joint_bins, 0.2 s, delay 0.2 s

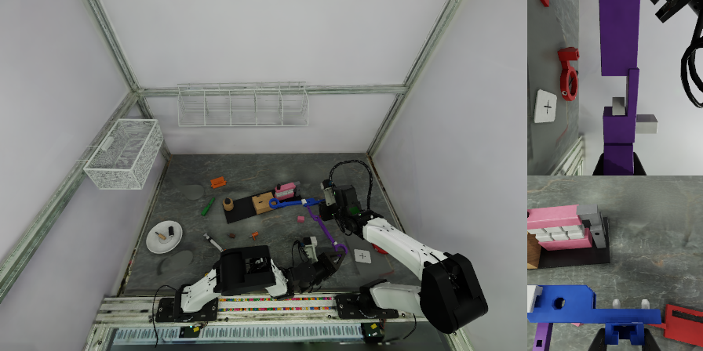R joints 20 73 41 -13 3 3, 340 -200 130, 68 18 -71, 25 -97 0, 26. L joints -81 129 55 75 -20 -88, 140 -224 119, 49 -87 1, -1 0 100, 16. Camera -114 58 871, 64 -2 -77, -2 -100 1

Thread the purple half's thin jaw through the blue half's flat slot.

129 128 128 127 130 128 39 135 128 128 128 134 128 0
